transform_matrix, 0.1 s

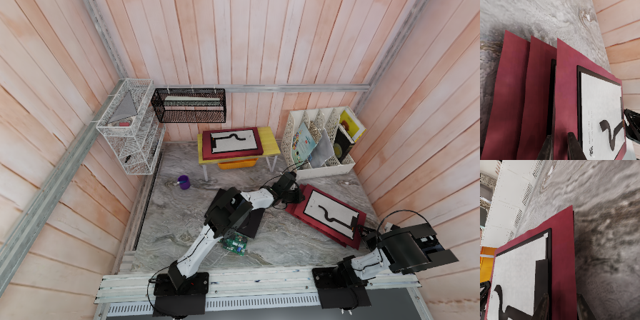R 175 -455 45, 88 10 -46, -34 -52 -78, 23. L 325 -226 58, 14 -82 -55, -37 -56 74, 13. Camera -104 103 896, 62 -4 -78, -4 -100 2
right matrix: 0.321 -0.344 0.882 0.175 -0.846 -0.523 0.104 -0.455 0.425 -0.780 -0.459 0.045; gripper: 0.023
left matrix: 0.920 -0.367 0.139 0.325 -0.098 -0.559 -0.824 -0.226 0.380 0.744 -0.550 0.058; gripper: 0.013

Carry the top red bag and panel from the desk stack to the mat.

right matrix: 0.324 -0.348 0.880 0.174 -0.856 -0.503 0.117 -0.452 0.402 -0.791 -0.461 0.054; gripper: 0.020
left matrix: 0.939 -0.326 0.111 0.326 -0.083 -0.528 -0.845 -0.220 0.334 0.784 -0.523 0.056; gripper: 0.010
